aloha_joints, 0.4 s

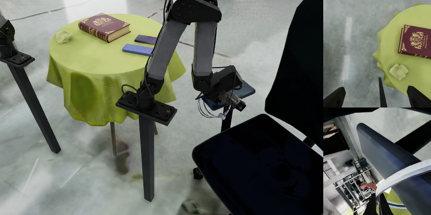R joints -62 108 23 38 -46 69, 256 -565 -6, 86 -8 -51, -45 35 -82, 6. L joints 12 75 99 -84 7 11, 275 387 318, 50 -1 -87, -2 -100 1, 92. Camera -530 -669 608, 64 31 -70, 45 -89 2
[0.203, 1.316, 1.728, -1.460, 0.127, 0.190, 1.00, -1.084, 1.881, 0.398, 0.665, -0.798, 1.205, 0.07]

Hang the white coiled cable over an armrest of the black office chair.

[0.203, 1.316, 1.728, -1.460, 0.127, 0.190, 1.00, -1.075, 1.947, 0.405, 0.739, -0.751, 1.226, 0.00]
